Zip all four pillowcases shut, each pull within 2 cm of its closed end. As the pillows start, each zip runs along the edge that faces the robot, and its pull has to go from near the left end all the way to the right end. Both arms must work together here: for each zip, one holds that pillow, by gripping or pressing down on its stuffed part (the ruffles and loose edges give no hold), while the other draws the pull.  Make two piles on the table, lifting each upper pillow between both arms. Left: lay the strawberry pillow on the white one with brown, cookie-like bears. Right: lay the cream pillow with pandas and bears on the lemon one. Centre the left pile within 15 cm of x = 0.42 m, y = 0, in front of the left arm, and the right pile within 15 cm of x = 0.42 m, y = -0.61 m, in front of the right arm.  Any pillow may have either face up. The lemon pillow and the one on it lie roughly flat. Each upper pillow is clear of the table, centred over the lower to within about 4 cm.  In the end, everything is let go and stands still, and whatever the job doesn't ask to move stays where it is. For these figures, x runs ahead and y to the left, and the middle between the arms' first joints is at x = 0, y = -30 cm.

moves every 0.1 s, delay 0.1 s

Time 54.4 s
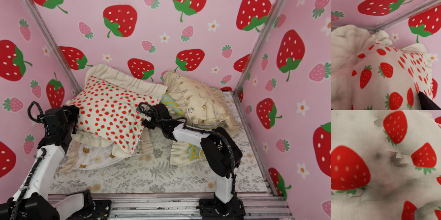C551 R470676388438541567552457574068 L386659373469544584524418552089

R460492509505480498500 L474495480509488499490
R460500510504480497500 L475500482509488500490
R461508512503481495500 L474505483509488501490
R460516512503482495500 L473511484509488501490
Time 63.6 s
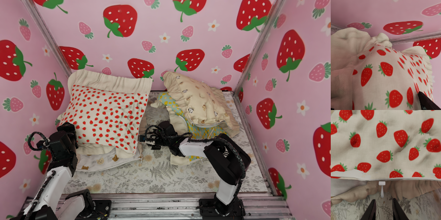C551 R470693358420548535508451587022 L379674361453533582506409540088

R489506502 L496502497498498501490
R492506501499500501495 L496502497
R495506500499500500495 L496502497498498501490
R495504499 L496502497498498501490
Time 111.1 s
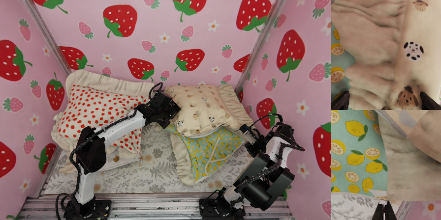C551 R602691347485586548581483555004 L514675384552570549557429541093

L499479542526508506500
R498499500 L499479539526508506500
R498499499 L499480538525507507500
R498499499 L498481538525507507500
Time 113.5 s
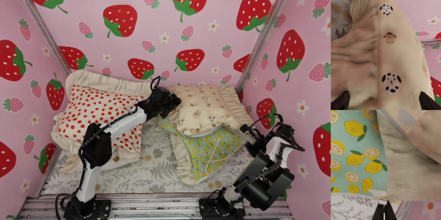C551 R603691347486586548582483555004 L514673399553560561562425520093

L499499497
L499499497
L499499497
L499499497
L500498498
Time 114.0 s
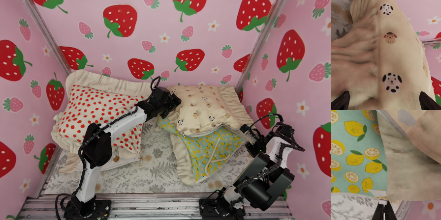C551 R603691347486586548582483555004 L514673399552560560563425520093

L500498498
L500498498
L500498499
hold
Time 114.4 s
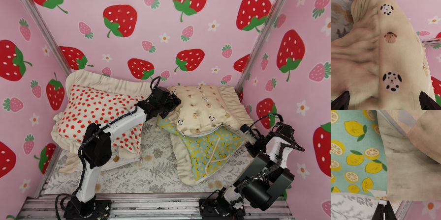C551 R603691347486586548582483555004 L513673399552560560563425520093

hold
L501503500
L500503500
R500500500500499500490 L510499507498503495500
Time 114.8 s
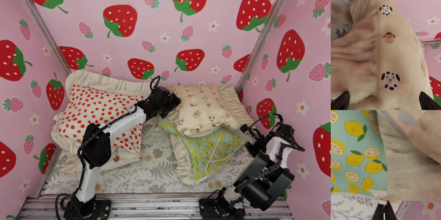C551 R603691347486586548582483555004 L513672399552560561562425521093

L521495515496506490500
L527496519496507488500
L527507521495506489500
L519526515494504495500
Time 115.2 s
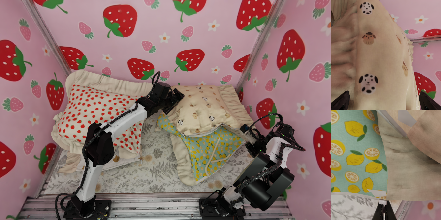C551 R603691347486586548582483555004 L520666402562553558554418518093

L517534511494503498500
L514534509496502500500
L514531509
L512522508
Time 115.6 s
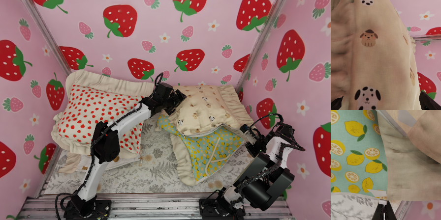C551 R603691347486586548581482555004 L523673404563556554554419521093

L510515507
R500501500500500501517 L508509507
R500501500500500501517 L507507507
R499501501500500501512 L507507506
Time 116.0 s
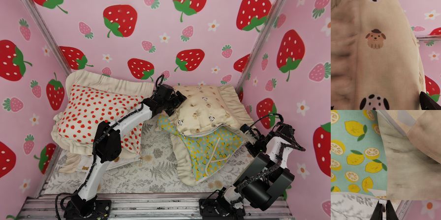C551 R603690347486586549582482555013 L523675405562556554554419522093

R495504501 L507509506
R495505501 L506509505
R495504500 L504508503
R497492493 L502504501
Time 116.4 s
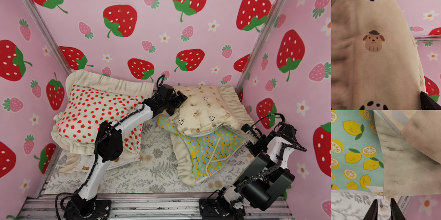C551 R604690347487586549582481554019 L525676406564555554553418520093

R499480486 L500505499
R488470485501500503500 L500505499
R479462486504501503500 L499505499
R463465491505501506500 L499504499
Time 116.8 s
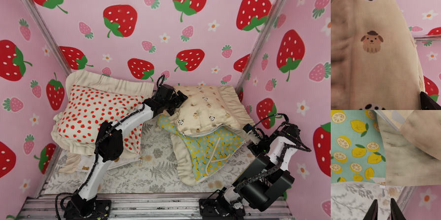C551 R603685344486587548582483554019 L525676406564554554553418520093

R455470494505501508500 L499504499
R452476498505502510500 L500504499
R451479499505503512506 L499504499
R451482498505505513506 L499504499
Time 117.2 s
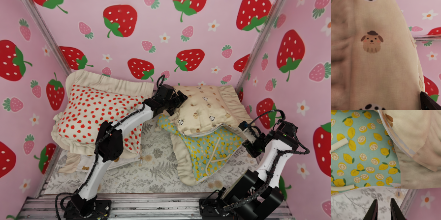C551 R592675343484583553582481554020 L525676406564554555553418520093

R452484498504505513500 L499504499
R452484498504505513500 L500504499
R454483498504506513500 L499504499
R455483498504506513500 L499504499
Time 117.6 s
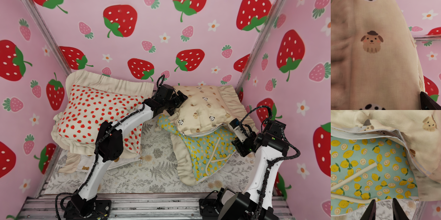C551 R575668342477578558584486552024 L525676406564554555553418520093

R456484498503507513505 L499504500
R457486499503507512505 L499504499
R463488501503508510500 L500504499
R465494504503509509500 L500504499
